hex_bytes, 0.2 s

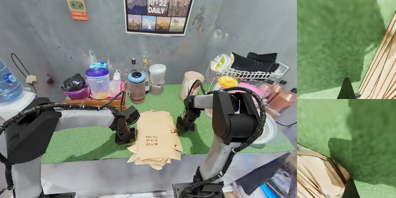R 208 619 388, -22 97 -8, 93 19 -32, 0. L -76 618 316, 21 98 1, 97 -21 12, 0. Camera 637, 3 67 74, 100 -4 0

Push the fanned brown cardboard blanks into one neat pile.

8A97D97D77CA89C7E0FFF9597D67D17E18748D6FF5
